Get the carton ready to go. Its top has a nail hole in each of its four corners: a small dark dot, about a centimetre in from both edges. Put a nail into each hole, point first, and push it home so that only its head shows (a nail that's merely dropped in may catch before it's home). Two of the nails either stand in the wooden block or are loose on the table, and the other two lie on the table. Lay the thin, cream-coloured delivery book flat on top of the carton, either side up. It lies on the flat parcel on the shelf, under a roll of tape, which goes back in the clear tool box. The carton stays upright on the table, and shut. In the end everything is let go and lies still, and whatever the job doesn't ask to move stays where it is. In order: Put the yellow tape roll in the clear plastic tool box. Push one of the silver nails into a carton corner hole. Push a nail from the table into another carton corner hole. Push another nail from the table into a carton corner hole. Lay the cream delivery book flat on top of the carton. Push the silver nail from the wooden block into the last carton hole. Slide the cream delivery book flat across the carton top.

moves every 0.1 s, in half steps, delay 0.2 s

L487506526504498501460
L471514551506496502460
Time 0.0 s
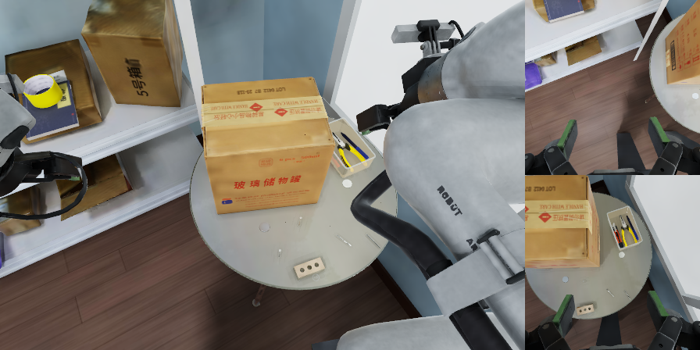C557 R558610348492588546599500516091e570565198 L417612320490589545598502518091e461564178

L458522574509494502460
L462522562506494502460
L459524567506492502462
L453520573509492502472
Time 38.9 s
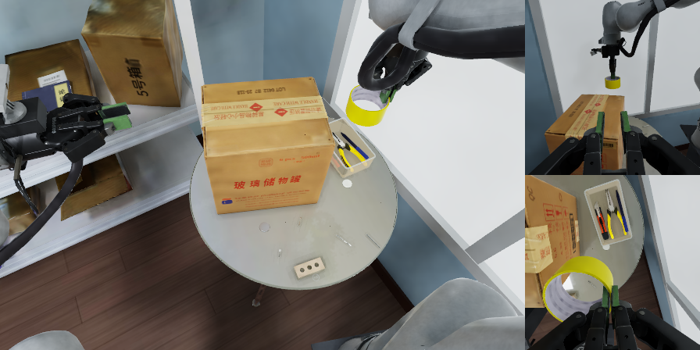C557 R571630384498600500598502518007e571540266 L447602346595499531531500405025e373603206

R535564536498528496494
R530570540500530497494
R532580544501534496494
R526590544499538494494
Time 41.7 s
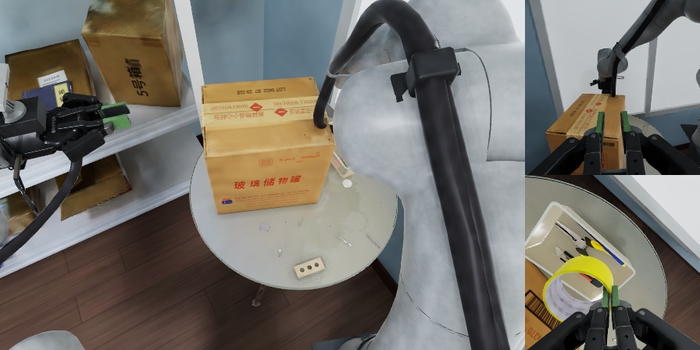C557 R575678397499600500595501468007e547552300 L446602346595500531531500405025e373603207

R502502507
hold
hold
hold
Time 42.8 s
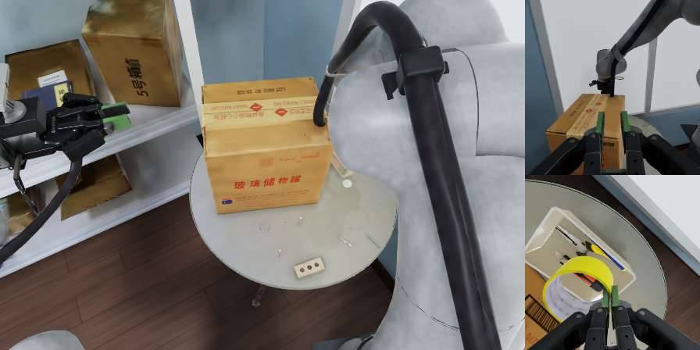C557 R576680399499600500595501468007e546554302 L446602346595500531531500405025e373603207

R502542504
R502530504
R502524504
R502520504
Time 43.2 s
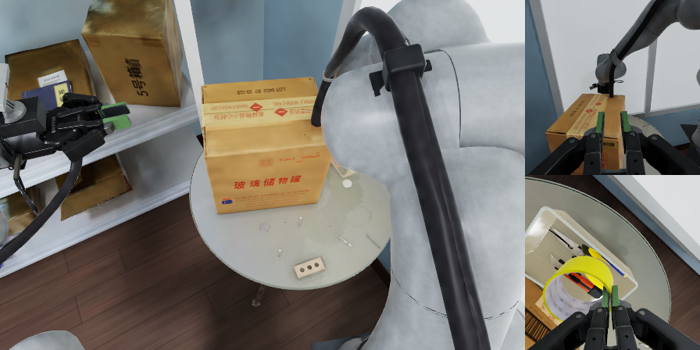C557 R576687399499600499595501468007e545556305 L446602346595500531531500405025e373603207

R502518504
R502518504
R502518504
R503516503
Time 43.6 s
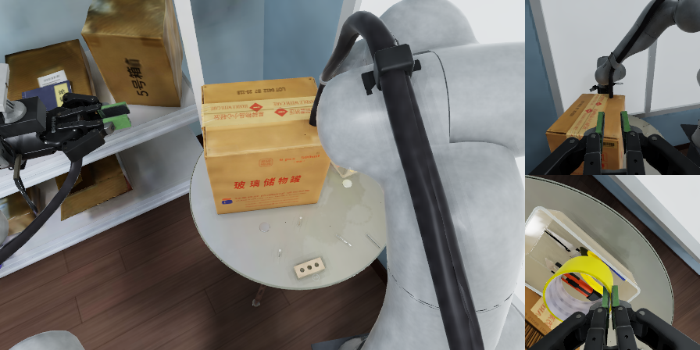C557 R576689399499600499595501468007e545557307 L446602346595500531531500405025e373603207

R502514501
R502510501
R500506503501500498514
R500502503501500498510
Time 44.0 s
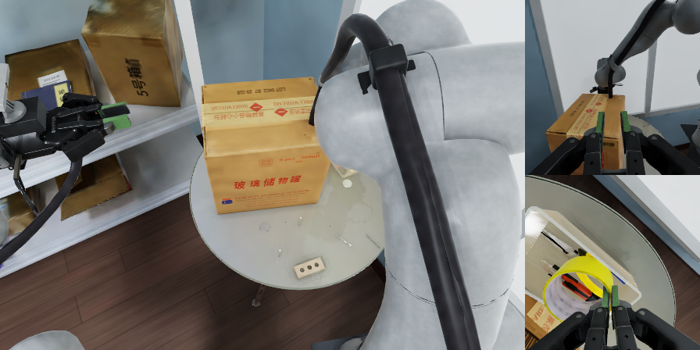C557 R576692399499600499595501468007e544558308 L446602346595500531531500405025e373603207

R502502501501500498509
hold
hold
hold
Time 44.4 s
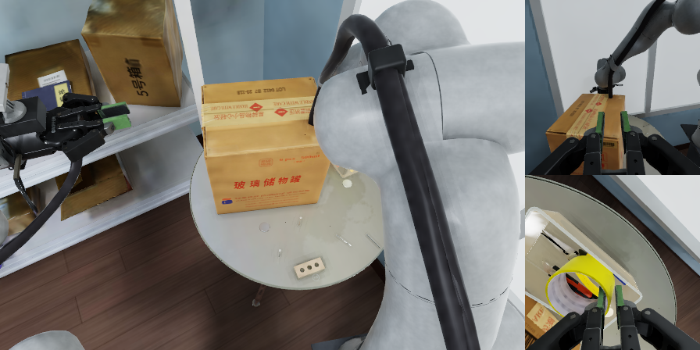C557 R576692399499600500595501469017e544559308 L446602346595500531531500405025e373603207

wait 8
R498464499
R500428497
R495408483500512500500
R488398467499524502500
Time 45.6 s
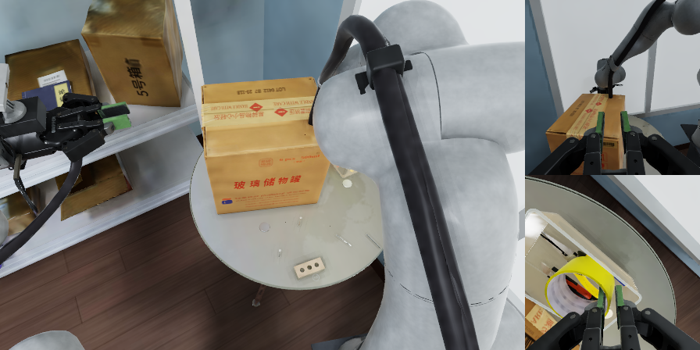C557 R577691400501600501595500469017e544557307 L446602346595500531531500405025e373603207

R481410444497538503500
R478428423496548505500
R475444410496554505500
R473452403496556505500
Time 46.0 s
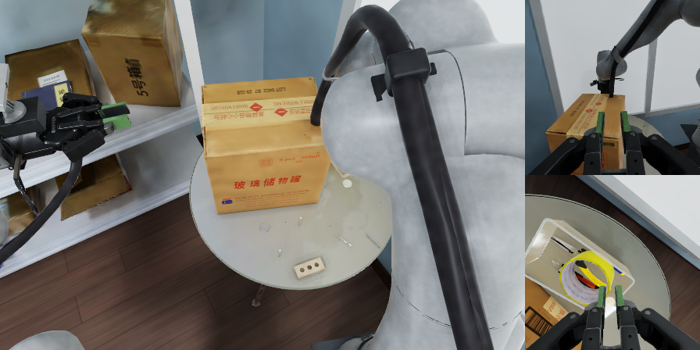C557 R577679398502600502589499455017e546552299 L446602346595500531531500405025e373603207

R472452405496558505500
R470452406498558506500
R469452408499558507500
R468454407501558508500
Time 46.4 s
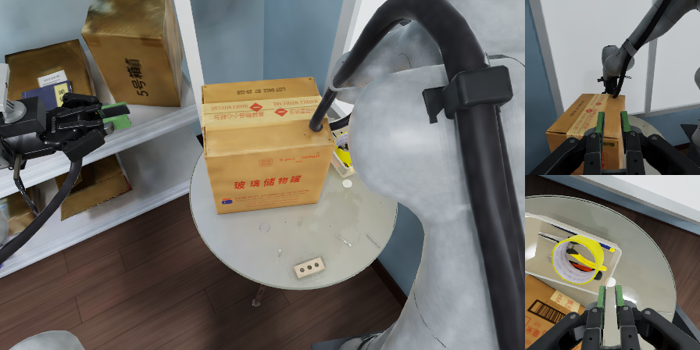C557 R575673387504600500572498431017e552546288 L446602346595500531531500405025e373603207

R466456405502558510500
R463458406502558510500
R462462407501558511500
R464464408502558510500
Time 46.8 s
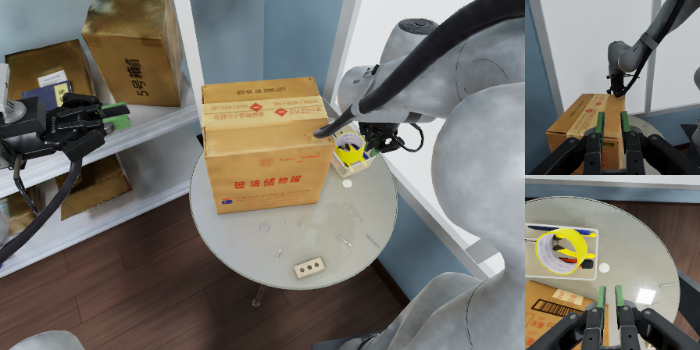C557 R572669376504600500549498413017e564541276 L446602346595500531531500405025e373603207

R467468411502558507500
R471472409501560506500e562504396
R471478409499560504500e548506400
R472484410499560502500
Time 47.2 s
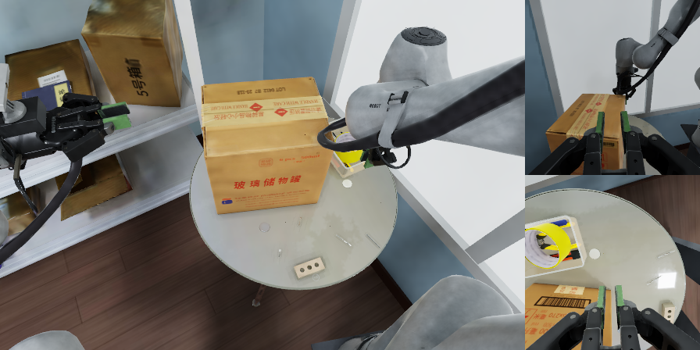C557 R566666366501600501522501403017e575540263 L446602346595500531531500405025e373603207

R472492410498560499500
R471498409498560499500
R468506409498558499500
R464510411498558499500
